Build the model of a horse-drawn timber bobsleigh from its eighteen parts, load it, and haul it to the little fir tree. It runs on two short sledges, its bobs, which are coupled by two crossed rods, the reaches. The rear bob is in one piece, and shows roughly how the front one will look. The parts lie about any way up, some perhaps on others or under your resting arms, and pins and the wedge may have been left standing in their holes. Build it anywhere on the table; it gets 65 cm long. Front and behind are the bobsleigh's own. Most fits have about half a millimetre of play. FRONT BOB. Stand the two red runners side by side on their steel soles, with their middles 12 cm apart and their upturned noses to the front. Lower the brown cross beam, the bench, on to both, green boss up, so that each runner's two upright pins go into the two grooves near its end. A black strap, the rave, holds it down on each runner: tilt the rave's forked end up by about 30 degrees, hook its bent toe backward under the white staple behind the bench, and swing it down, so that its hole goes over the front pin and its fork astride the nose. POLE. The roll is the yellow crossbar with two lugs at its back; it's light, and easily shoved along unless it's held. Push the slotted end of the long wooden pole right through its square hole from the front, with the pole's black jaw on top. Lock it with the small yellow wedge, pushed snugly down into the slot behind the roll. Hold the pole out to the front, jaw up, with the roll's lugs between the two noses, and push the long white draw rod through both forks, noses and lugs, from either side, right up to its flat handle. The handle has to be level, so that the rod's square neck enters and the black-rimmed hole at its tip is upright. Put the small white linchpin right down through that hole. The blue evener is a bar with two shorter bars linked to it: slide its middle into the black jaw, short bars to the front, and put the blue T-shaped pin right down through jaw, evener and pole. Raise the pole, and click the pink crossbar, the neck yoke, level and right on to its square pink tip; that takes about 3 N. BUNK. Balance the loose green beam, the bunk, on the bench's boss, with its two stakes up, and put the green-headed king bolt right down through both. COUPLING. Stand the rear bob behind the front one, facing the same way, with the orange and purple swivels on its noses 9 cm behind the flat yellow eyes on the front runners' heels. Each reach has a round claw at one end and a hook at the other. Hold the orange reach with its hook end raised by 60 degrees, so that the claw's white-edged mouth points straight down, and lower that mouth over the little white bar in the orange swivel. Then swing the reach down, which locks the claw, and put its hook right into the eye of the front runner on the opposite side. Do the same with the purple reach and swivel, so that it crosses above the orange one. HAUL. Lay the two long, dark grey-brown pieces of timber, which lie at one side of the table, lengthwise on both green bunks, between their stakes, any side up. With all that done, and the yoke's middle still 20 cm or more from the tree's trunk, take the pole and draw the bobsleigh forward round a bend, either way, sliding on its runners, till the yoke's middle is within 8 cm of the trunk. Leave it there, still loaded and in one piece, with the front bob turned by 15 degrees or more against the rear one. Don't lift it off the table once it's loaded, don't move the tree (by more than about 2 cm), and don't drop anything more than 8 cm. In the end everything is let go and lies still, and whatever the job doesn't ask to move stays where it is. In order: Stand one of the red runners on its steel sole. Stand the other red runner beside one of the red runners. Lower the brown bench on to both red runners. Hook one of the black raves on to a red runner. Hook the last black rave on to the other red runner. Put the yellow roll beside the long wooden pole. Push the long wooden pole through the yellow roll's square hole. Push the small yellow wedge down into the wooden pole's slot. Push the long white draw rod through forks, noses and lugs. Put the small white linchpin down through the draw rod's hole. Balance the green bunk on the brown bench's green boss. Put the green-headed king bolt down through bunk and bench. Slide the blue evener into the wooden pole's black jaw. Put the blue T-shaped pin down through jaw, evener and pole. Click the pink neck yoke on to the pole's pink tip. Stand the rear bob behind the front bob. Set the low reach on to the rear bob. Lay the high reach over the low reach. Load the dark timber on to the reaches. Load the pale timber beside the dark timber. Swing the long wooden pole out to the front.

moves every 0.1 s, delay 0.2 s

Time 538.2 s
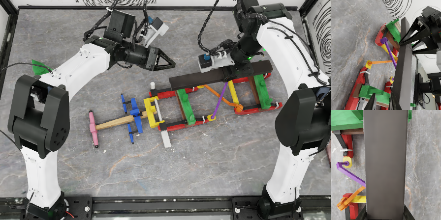C569 R547682351475597494478501598037 L508678357591542500534426442018

hold
hold
hold
hold
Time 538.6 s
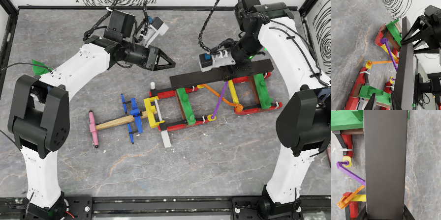C569 R547681351475597495478499598037 L508677358591542500534426442018

hold
R501509502501501500490
R503517505502501500490
R503525503
R503530501500501499490
R501525501
R500519503
R500516503
